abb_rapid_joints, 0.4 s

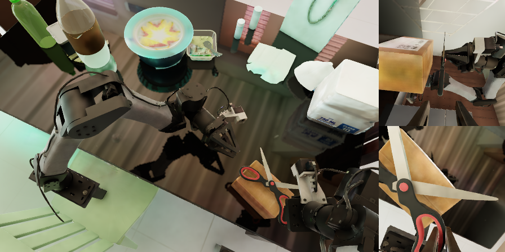R joints -10 61 52 -70 -8 -35, 192 -315 135, 20 12 -97, 44 -90 -2, 10. L joints -41 131 72 58 72 -93, 270 -133 130, -40 -92 -3, 8 -7 99, 34. Camera 54 -98 712, 37 17 -92, 42 -91 0
T_ROB_R: MoveAbsJ [-10.0,61.1,51.9,-69.8,-7.9,-34.8], vmax, fine, tool0;
T_ROB_R: g_MoveTo 9.6;
T_ROB_L: MoveAbsJ [-40.5,131.2,71.8,57.6,72.2,-93.3], vmax, fine, tool0;
T_ROB_L: g_MoveTo 34.1;

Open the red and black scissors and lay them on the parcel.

T_ROB_R: MoveAbsJ [-10.1,61.0,47.7,-64.8,-8.0,-35.8], vmax, fine, tool0;
T_ROB_R: g_MoveTo 0.0;
T_ROB_L: MoveAbsJ [-39.4,125.6,66.9,60.7,68.2,-92.5], vmax, fine, tool0;
T_ROB_L: g_MoveTo 34.3;
